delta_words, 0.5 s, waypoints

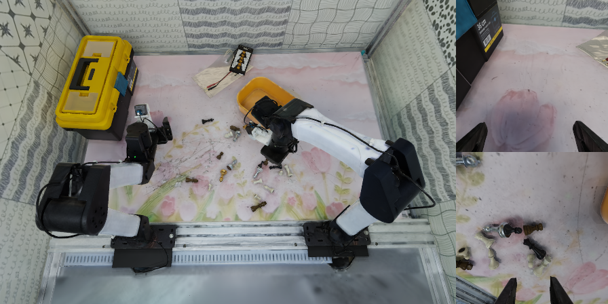R 141 745 273, 3 100 -4, 64 1 77, 31. L -274 762 410, -9 44 89, 100 0 10, 84. Camera 838, -1 93 36, 100 2 0

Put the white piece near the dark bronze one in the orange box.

R left 14 down 29 near 81 tipaway 2 ccw 6 tipleft 1 open 1 L right 0
